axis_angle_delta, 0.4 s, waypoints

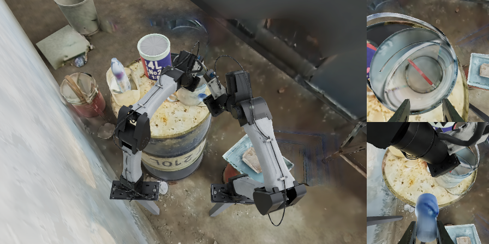R 278 -77 1189, 56 48 -68, 65 -76 -1, 25. L 457 -17 1070, 56 -27 -79, -53 -84 -9, 42. Camera -181 -3 1861, 47 2 -88, 3 -100 0

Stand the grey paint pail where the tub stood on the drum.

right position: 0.1 0.1 -0.1; rotation: -0.10 0.67 -0.74 0.4; gripper: 0.0
left position: 0.1 -3.1 -0.6; rotation: -0.19 0.26 -0.95 9.2; gripper: 4.2
